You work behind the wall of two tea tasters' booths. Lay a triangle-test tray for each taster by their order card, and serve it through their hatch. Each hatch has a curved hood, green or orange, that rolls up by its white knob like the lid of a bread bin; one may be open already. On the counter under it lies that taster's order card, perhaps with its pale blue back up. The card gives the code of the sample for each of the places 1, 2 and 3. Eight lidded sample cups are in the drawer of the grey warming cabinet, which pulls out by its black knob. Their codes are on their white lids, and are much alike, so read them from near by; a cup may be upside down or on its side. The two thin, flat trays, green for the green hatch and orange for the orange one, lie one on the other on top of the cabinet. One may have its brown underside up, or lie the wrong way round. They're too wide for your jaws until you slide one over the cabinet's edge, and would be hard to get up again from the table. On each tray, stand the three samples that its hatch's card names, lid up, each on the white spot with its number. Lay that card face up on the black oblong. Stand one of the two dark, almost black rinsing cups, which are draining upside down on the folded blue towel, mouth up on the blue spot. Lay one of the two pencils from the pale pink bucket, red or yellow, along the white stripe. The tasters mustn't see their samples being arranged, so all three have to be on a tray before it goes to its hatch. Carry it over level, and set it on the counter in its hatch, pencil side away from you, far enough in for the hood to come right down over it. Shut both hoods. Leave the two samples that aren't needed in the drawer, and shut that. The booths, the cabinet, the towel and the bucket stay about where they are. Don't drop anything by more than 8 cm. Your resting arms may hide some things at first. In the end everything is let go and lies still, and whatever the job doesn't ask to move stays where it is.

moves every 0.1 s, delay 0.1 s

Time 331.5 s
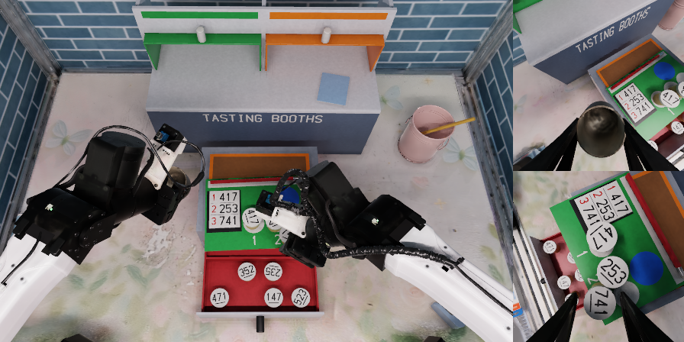C563 R512680303459589519538497593057 L462659325532575558584505446055

R499495501
R500495500
R500495500
R500496500
R500496500
R500496500
R499497500
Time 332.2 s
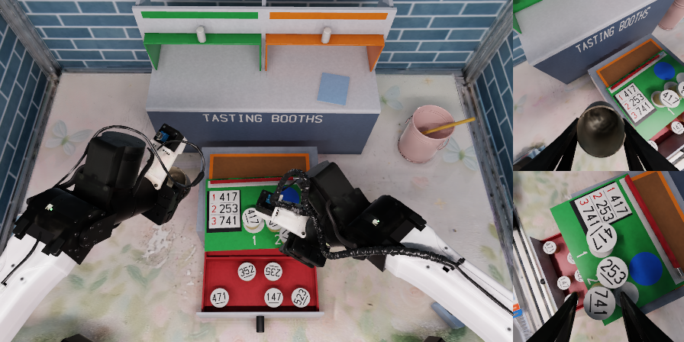C563 R512679303458589520538497593057 L462659325532575558584505446055

R499498499
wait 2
R500499500500500500495
R500499500500500500495
R500499500500500500490
R500499500500500500490
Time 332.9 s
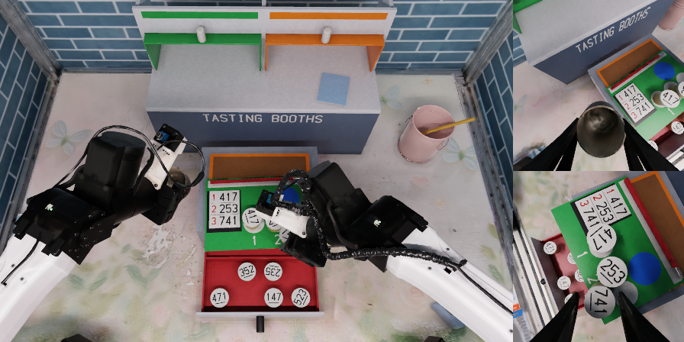C563 R512679303458588520538497593053 L462659325532575558584505446055

R499499500500500500490
R500499500500500500490
R500499500500500500490
R500499501500500500490
R500499500500500500490
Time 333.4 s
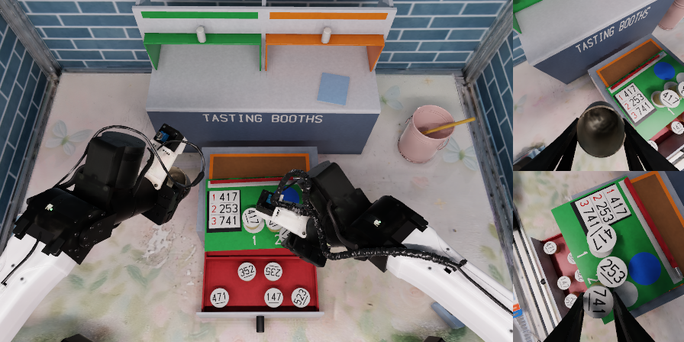C563 R512679303458588520538497593036 L462659325532575558584505446055

R500499500500500500495
R499499500500500500495
R500499500500500500495
R500500500500500500505
R502497498498500499500
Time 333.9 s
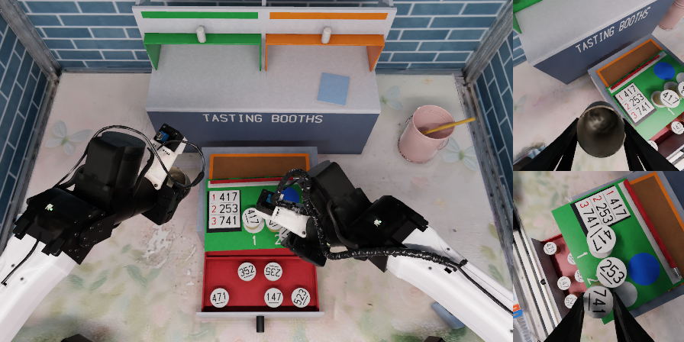C563 R512679304458588520538497593036 L462659325532575558584505446055

R503493496498500498500
R506484495497500497500
R508479494495500496500
R511474504497502497500
R512474514498504499500
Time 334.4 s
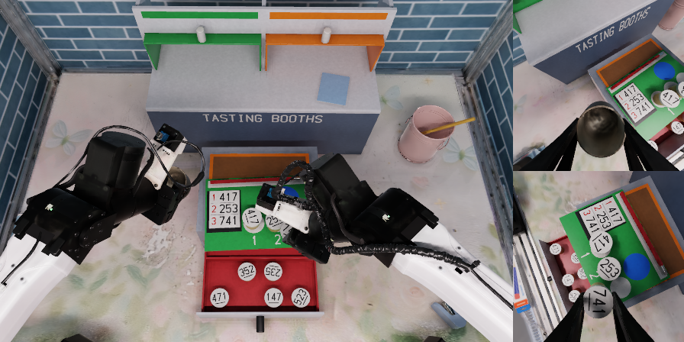C563 R512671303458588521538497592036 L462659325532575558584505446055

R512491517498504498500
R509507514497503498500
R506516509496501497500
R504516508497501498500
R503515508
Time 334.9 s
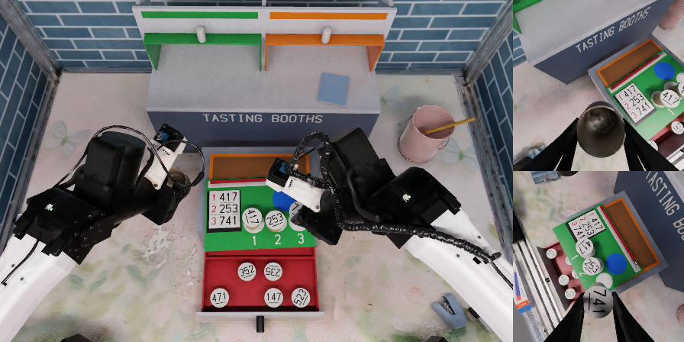C563 R516664310458587525544496590036 L462659325532575558584505446055

R502514508498501499500
R501514508
R501515506
R501517505
R500516503
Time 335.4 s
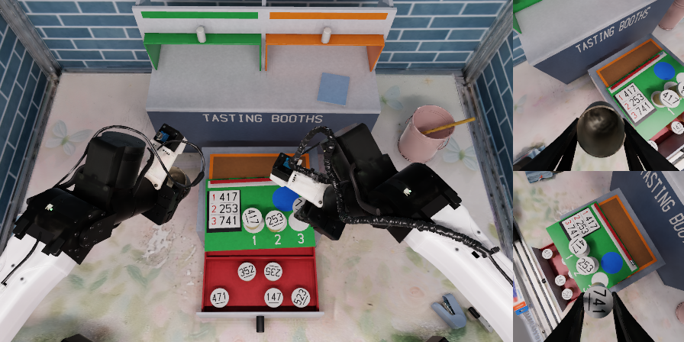C563 R517664312459588525546496589036 L462659325532575558584505446055

R499515502
R499513502
R499513502
R499513501
R499513501
R499511501
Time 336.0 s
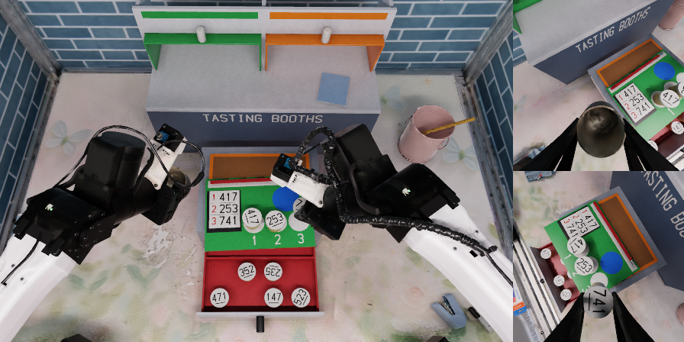C563 R518666312459588525545496589036 L462659325532575558584505446055

R499507502
R499503501
hold
hold
hold
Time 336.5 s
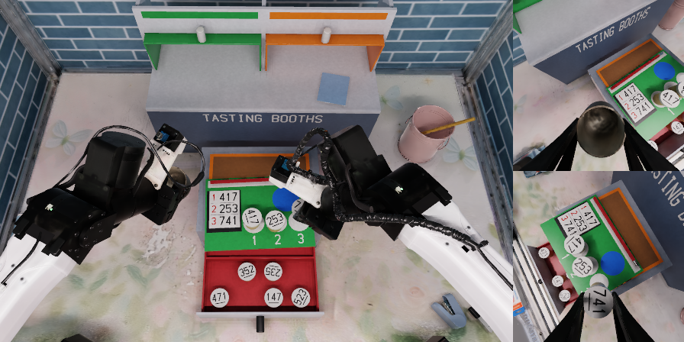C563 R517669313459588524545497589036 L462659325532575558584505446055

hold
R500502501
R499505502501501501500
R498512503
R498515504
R498511504
R498508504
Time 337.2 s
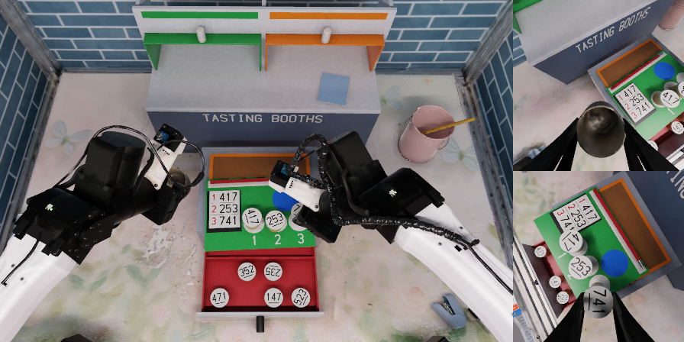C563 R517673312460589523545497589036 L462659325532575558584505446055

R499507504
R499506503
R499505502
R499503502
R500503500500500500500
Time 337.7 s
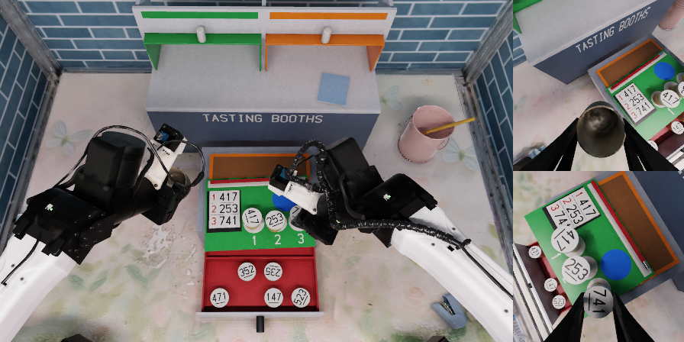C563 R517678313460588523545497589036 L462659325532575558584505446055

R501503499
R501502499
hold
hold
hold
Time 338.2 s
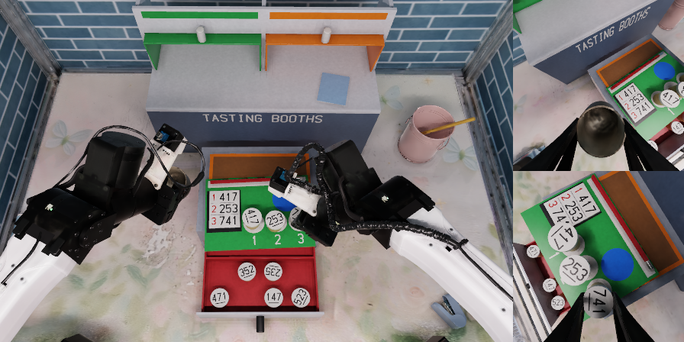C563 R517679313460589523545497589036 L462659325532575558584505446055

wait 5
R501499499500501500522
R501499499500500500522
R501499500500500500514
R500497501
R500497500
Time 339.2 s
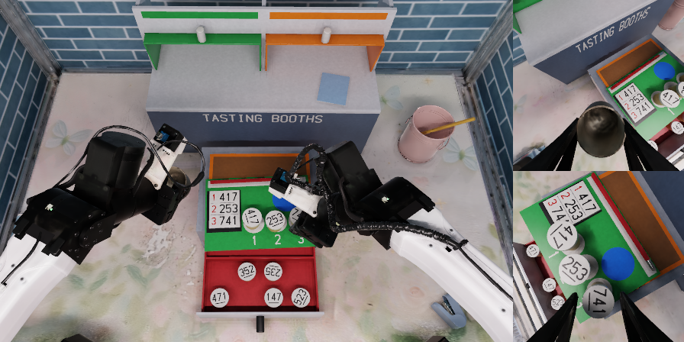C563 R517679313460589523545497589057 L462659325532575558584505446055

R500497500
R500496499
R501495498499500499500
R503488496497500498500
R504480493496500497500
R499476495497501497500
R495481494497502496500
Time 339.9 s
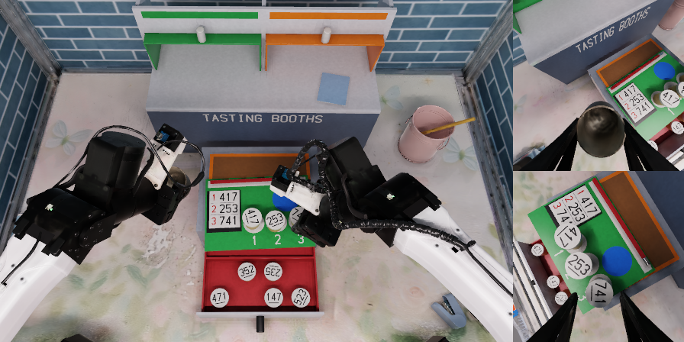C563 R518675312460589522545498589057 L462659325532575558584505446055

R483484491496502493500
R472485488495501491500
R475491493496501492500
R487498497497503494500
R500505499497504494500
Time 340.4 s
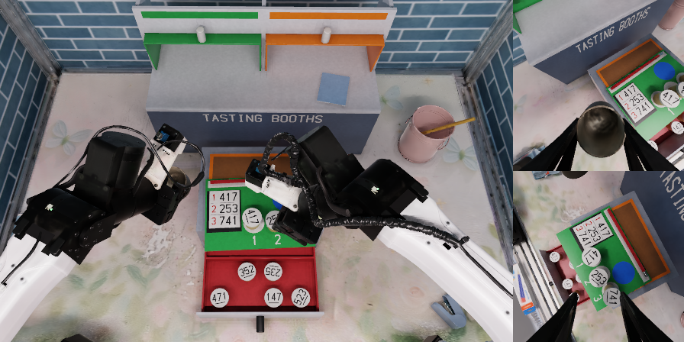C563 R509665309461590521542497591057 L462659325532575558584505446055

R502506501498503495500
R500505503499502496500
R499505503499502497500
R499504503499502498500
R498504503
